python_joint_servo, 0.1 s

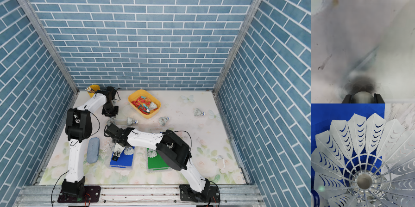R joints 62 124 93 -31 14 -108, 283 133 50, 42 29 -86, 17 91 39, 38. L joints -10 137 116 -64 -1 -11, 474 223 22, 8 0 -100, 2 -100 0, 23. Camera -121 -67 881, 64 -1 -77, 0 -100 1
right.servo_j([1.085, 2.162, 1.622, -0.538, 0.246, -1.877])
right.gripper.move(0.038)
left.servo_j([-0.179, 2.395, 2.018, -1.118, -0.013, -0.200])
left.gripper.move(0.023)

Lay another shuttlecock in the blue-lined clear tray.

right.servo_j([1.088, 2.140, 1.664, -0.600, 0.248, -1.873])
left.gripper.move(0.017)
